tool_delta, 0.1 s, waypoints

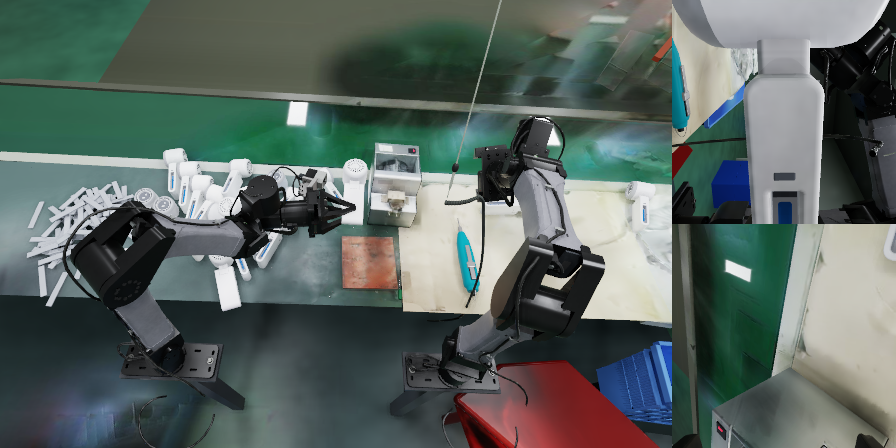R 362 652 576, -3 75 66, 12 66 -74, 76. L 43 627 443, 100 1 9, 0 -100 2, 21. Camera 851, 2 84 55, 100 -2 0

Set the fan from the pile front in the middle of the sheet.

R450463473533483497501 L501496500501501499479
